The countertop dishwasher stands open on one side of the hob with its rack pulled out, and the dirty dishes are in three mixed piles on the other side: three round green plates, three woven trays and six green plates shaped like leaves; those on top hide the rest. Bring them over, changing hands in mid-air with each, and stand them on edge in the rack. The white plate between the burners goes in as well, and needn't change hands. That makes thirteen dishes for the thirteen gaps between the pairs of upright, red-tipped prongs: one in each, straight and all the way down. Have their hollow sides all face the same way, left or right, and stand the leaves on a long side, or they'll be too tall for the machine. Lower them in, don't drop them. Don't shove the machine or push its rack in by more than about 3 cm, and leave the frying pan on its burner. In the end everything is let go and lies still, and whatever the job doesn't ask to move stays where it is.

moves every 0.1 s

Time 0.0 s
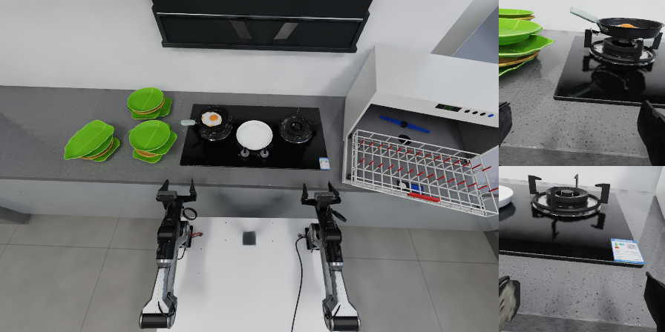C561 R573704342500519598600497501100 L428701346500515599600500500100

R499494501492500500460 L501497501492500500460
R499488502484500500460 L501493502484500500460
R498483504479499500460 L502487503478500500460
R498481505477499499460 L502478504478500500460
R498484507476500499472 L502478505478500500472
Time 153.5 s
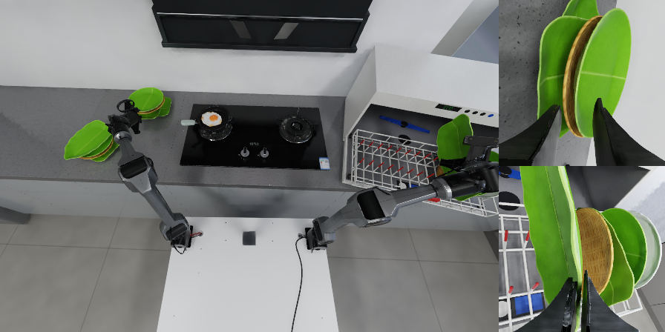C561 R680644332564558550576459450004 L367691432490556583493417555026

R528495490503507496498
R524493491502506496498
R522492491502506495498
R519492491502505495498
R516490491502505494498
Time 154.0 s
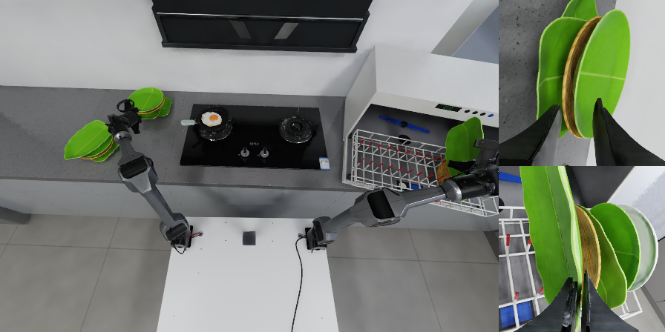C561 R689647332564558550575463445004 L367691432490555583493417555026

R512488492501504494498
R507486492500504494498
R504486492500504494498
R501488493499503495498
R500491494499502496498
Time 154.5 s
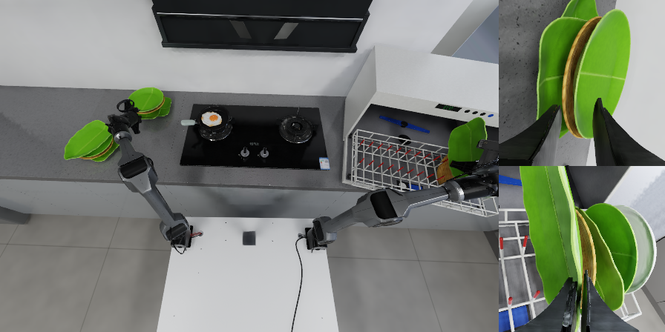C561 R691648332565557550575464444004 L367691432490555583493417555026

R499494496499502497498
R498495497498501497498
R497495496498501497498
R498494496498501497498
R498493495498502497498
R498492496498502496498
R498492495499502496498
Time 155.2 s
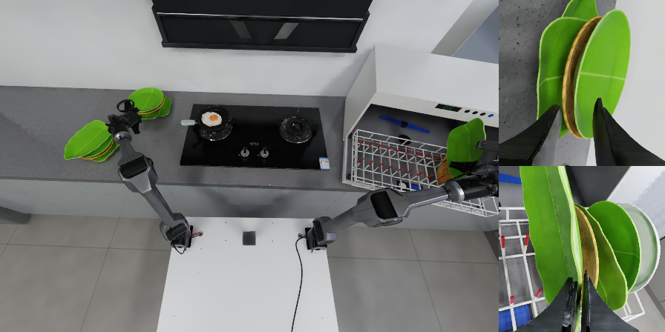C561 R691649332564558550575465444004 L367691432490555583493417555026

R499491494498502496498
R499490494498502495498
R498489495498502495498
R498489495498502495498
R499489494498502495498
R499489494499502495498
R499489494499502495498
R498489495498502495498
R498490495498502495498
R498490495498502495498
R499490494498502495498
R499489494498502495498
R499489494498502495498
R499489494498502495498
R499489494498502495498
R498489494498502495498
R499489495499502495498
R499490496499501496498
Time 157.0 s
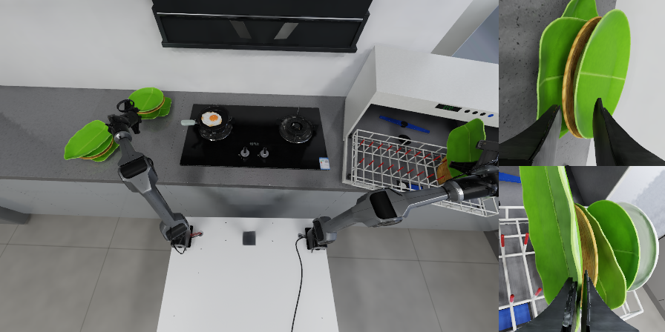C561 R690648331564558550575465444004 L367691432490555583493417555026

R500493497499501496498
R500493497499501497498
R499493498499501497498
R503503497498502495498 L500503506504500500500
R507512496496502493498 L501506513508501500500
R507517497495502494498 L501508517511501500500
R504517498494502496498 L502510519511501499500
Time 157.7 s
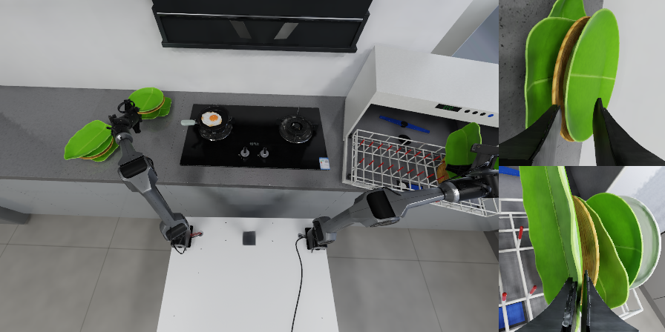C561 R692654331566558547574461444004 L366691435489548587495412547026

R500515500495502498498 L501513518507501499500
R498513500495502498498 L502512517503501499500
R500516500495501499498 L503511517
R504518499495501500498 L503507517
R506521500494501502498 L503505517
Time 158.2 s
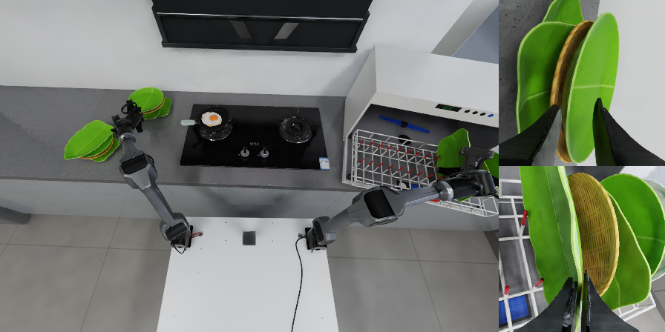C561 R692662332565562544574460446004 L364695441488544589495410544026

R507524500494501503498 L503505517
R509528500494501504498 L504504513
R510528499494501505498 L505502508
R508518498495502503498 L506500505501502498474
R504508497497501501498 L506498504501502498474
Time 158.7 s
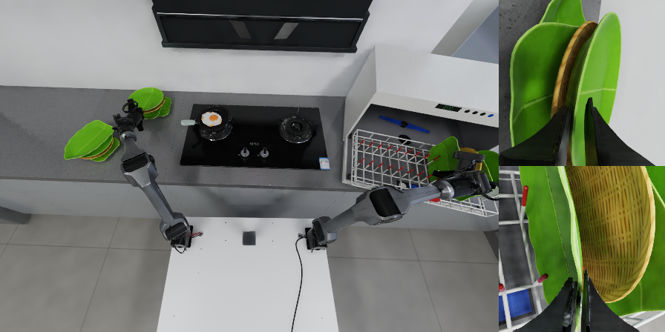C561 R694673333560569540577464448004 L364697443488544589495410544009

R501499496 L506498504501502499488
R500495497 L506498504501502499494
R500496498 L506498504501502499495
R500496498 L506498503501502498495
R500496497 L506498503
R500495497 L506498503
R500496498 L508491500
R499496498 L509483496
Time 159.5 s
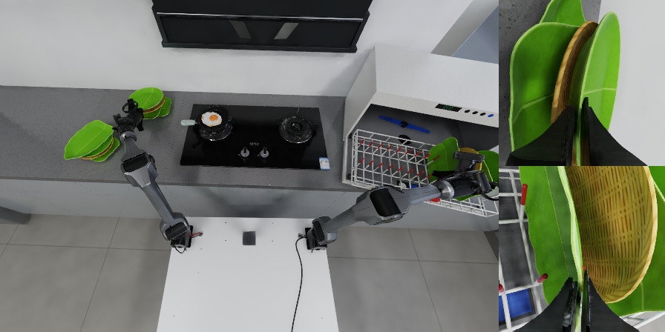C561 R695673333560569540577464448004 L364697443488544589494410544006

R499496498 L511475492
R499496498 L512469489
R499496498 L512469489
R500496498 L509477492
R500496498 L507482493
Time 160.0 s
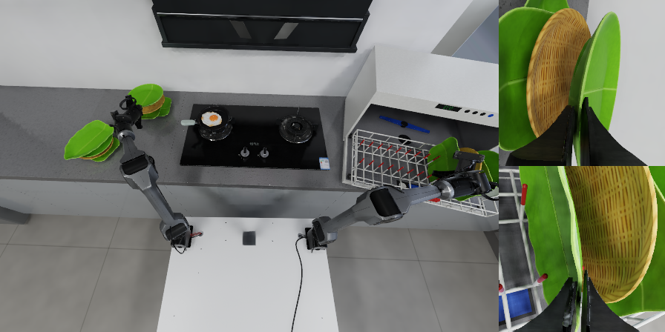C561 R695673333560569540577464448004 L367689440490544589495410544006

R500496498 L506485494
R500496497 L505484494
R500496497 L504484494
R500496498 L504484494
R499496498 L503484494
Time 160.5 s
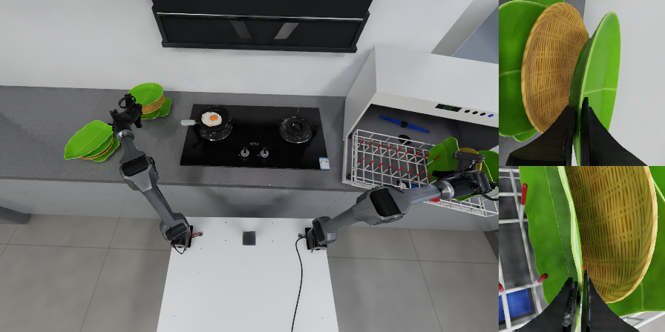C561 R695673333560569540577464448004 L369685439491545589495410544006

R499496498 L502485494
R500496498 L501487495
R500496498 L500490496
R500496498 L499492497
R500496498 L499492497
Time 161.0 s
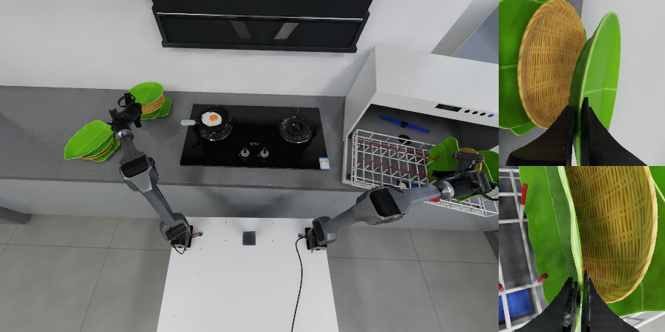C561 R695673333560569540577463448004 L369683438491545589495411544006

R500496498 L499492497
R499496499 L498493497
R499497499 L498493498
R499498499 L498494498
R499498499 L498493498
R499498499 L498493498
L498493498
L498493498
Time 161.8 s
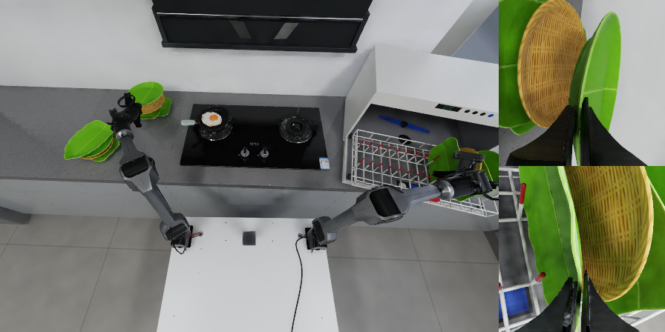C561 R695672333561569539577462448004 L370683438491545589495411544006

L498493498
L498493498
L498494499
L499495499
L499496499
L499496500
L499496500
L499496500
L499496500
L499496500
L499496500
L499496500
L500496500
L500496500
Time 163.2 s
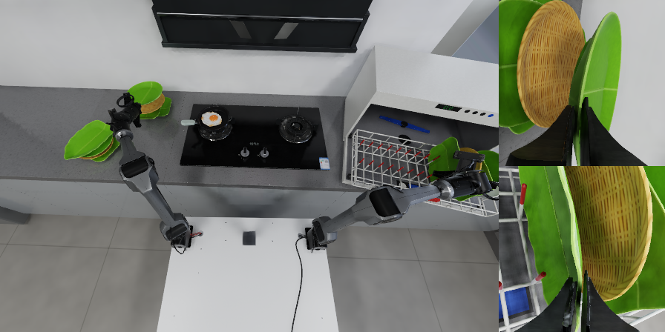C561 R694672333561569539577462448004 L369682437491545589494410544006

R500500500500501500528 L511488502502502501495
R500500500500500500528 L524480504503504502495
R502500499500501500519 L535475506503506503495
R504501498 L542475508503507502495
R498495495 L544478508503508502495
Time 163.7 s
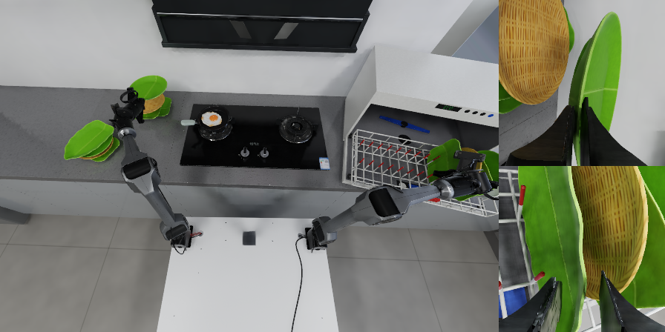C561 R694671332562568539576461448029 L378674438494541591498409541006

R492490492 L543480507503508501495
R484484488 L543481506503508501495
R479480484 L543483506502508501495
R473483493501500504511 L544485505502508501495
R468488504503500507511 L544487505502508501495
